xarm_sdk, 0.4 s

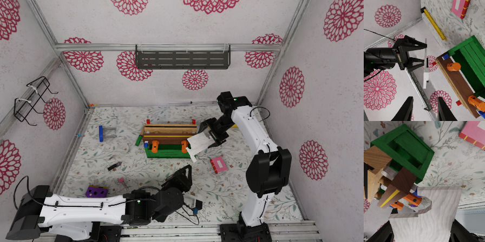R 336 -157 208, 0 51 -86, -78 -54 -32, 73. L 171 -65 253, 84 -47 -28, 2 54 -84, 34. Camera -117 -51 881, 64 0 -77, -1 -100 -1
right.set_servo_cartesian([336.1, -156.8, 207.9, -159.9, 23.5, -47.2])
right.set_gripper_position(672)
left.set_servo_cartesian([170.6, -65.2, 252.6, -108.6, 27.4, -128.0])
left.set_gripper_position(318)

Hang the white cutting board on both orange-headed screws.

right.set_servo_cartesian([336.0, -156.8, 207.7, -159.9, 23.5, -47.2])
right.set_gripper_position(289)
left.set_servo_cartesian([195.7, -83.2, 251.1, -105.8, 27.8, -126.6])
left.set_gripper_position(277)
